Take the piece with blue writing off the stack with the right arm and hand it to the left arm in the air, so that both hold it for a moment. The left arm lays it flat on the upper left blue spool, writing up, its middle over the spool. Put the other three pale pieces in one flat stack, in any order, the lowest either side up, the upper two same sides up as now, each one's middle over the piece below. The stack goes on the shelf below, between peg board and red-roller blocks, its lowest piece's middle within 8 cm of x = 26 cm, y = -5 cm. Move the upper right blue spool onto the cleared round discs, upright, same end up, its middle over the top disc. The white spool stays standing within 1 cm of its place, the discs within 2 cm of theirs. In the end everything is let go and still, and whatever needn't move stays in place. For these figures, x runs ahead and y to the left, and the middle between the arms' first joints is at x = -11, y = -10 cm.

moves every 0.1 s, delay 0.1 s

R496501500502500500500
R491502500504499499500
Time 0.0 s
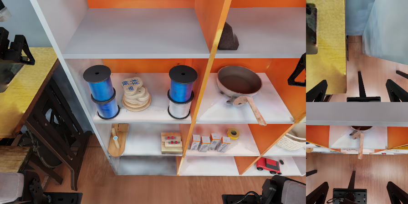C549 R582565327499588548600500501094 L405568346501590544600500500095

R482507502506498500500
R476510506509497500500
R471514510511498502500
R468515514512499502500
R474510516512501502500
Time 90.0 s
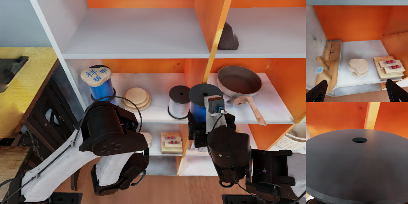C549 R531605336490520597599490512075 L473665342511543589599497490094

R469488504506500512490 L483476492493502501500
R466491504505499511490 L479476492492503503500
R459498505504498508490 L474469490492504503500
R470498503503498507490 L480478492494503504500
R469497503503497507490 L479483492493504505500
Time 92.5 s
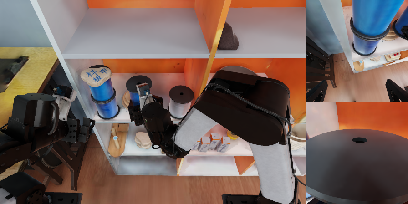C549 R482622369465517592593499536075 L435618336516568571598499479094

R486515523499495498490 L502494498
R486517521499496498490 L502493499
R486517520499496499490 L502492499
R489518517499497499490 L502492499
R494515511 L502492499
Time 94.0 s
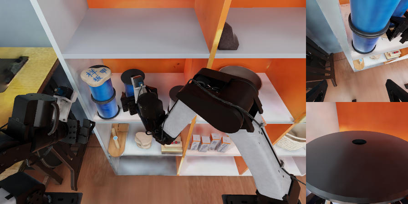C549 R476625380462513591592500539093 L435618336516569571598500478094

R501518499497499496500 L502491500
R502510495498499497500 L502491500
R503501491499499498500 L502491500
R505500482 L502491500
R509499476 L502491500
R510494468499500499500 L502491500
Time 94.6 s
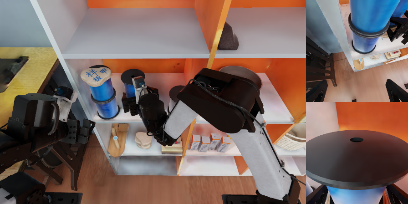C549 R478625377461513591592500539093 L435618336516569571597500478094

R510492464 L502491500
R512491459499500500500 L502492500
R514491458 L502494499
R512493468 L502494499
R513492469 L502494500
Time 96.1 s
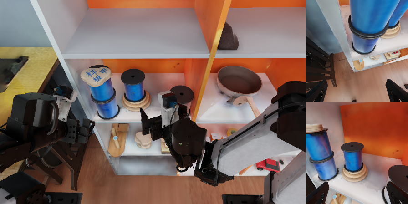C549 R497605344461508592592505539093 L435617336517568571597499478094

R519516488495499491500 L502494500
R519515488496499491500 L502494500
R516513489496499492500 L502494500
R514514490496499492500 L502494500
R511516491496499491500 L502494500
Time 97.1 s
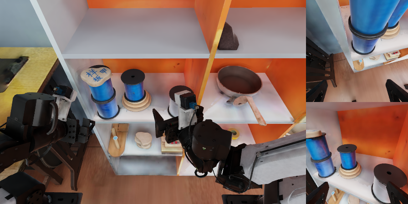C549 R507601339460509591592505539093 L435617336517568571597499478094

R506518494496499492500 L501496500
R504520495496499492500 L501496500
R504520496496499492500 L501496500
R504519496496499492500 L501496500
R504519495496499492500 L501496500
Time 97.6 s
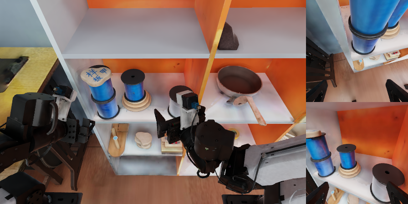C549 R507601339460509591592504539093 L435617336517568571597499478094

R504519496497499493500 L501496500
R503518496497499493500 L501496500
R503518496497499493500 L501496500
R503517496497499493500 L502496500
R503517496497499494500 L502496500
R503517496497499494500 L501496500
R503517496497499494500 L501496500
R503517496497499493500 L501496500
R503517496497499493500 L501496500
R502516496497499494500 L501496500
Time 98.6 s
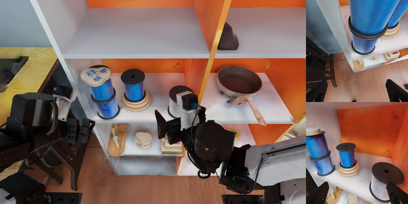C549 R508601339461510591592504539093 L435617336517568571597499478094

R502515497497500494500 L501496500
R502515497497500494500 L501496500
R502514497497500494500 L501496500
R502514497497500494500 L501496500
R502514497497500495500 L501496500
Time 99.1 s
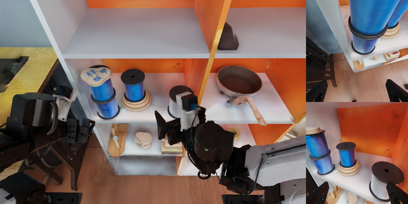C549 R508602338461511591592503539093 L435617336517568571597499478094

R502513498498500495500 L501496500
R502512498498500495500 L501496500
R502512498498500495500 L501497500
R502512498498500496500 L501497500
R502512498498499496500 L501497499
R502512498498499496500 L501497499
R502511498498499496500 L501497500
R502511498498499496500 L501497500
R502511498498499496500 L501497500
R502511498498499496500 L501497500
R502511498498499496500 L501498500
R502511498498499496500 L501498500
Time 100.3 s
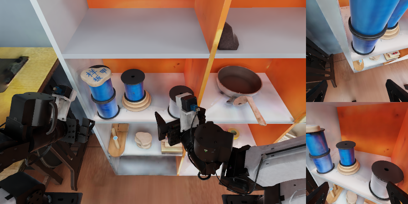C549 R508603338461512591592502539093 L435617336517568571597499478094

R501509498498499496500 L501498500
R500507499498500497500 L501498500
R500505499 L501498500
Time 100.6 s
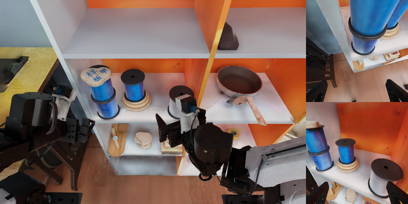C549 R509604338461513591592501540093 L435616336517568571597499478094

done
